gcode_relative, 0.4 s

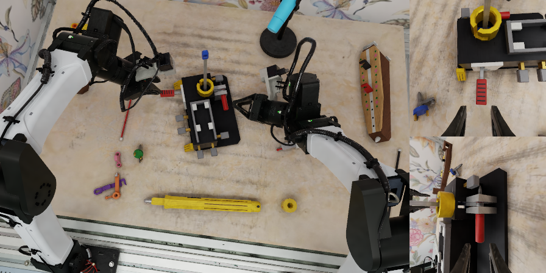R 439 -50 58, 26 83 -49, 18 -54 -82, 22. L 446 167 103, 15 -54 -83, -97 -25 -1, 29. Camera 159 1 764, 25 4 -97, 13 -99 -1

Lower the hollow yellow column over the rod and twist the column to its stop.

T1 G91 G1 X-1.2 Y0.2 Z-0.3 A0.1 B0.3 C0.1 S21.4
T2 G91 G1 X-47.6 Y-35.1 Z3.9 A-1.2 B-0.1 C-0.9 S28.9
